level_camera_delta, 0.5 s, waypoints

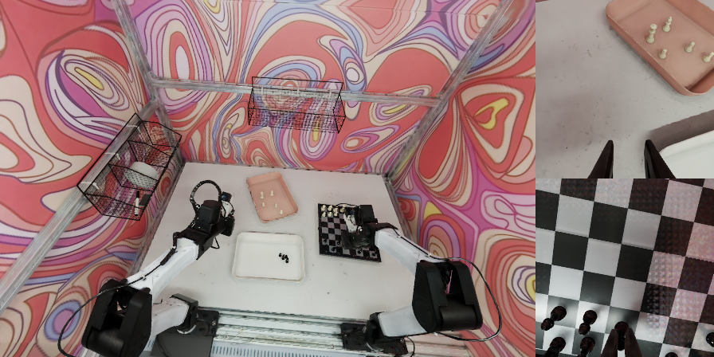R 347 830 382, -2 95 31, 100 0 6, 7. L -133 748 440, 24 66 71, 95 0 -32, 22. Camera 882, 2 76 65, 100 -3 0

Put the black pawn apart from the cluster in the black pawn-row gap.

R499507501501500500496 L500500500500500500501
